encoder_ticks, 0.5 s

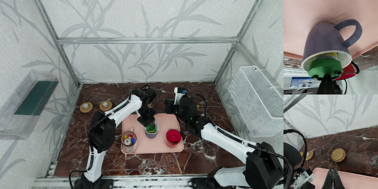R joints 32 78 50 10 5 30, 380 -85 233, 84 43 -34, 25 -85 -46, 0. L joints -37 119 105 -71 23 -80, 289 -5 119, -21 -36 -91, 66 -74 14, 0. Camera -116 57 889, 64 -1 -77, -1 -100 0
2412,2940,2616,2158,2108,2394,0,1630,3403,3244,1238,2309,1142,0

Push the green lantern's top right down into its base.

2412,2940,2616,2158,2108,2394,0,1627,3417,3185,1312,2305,1141,0
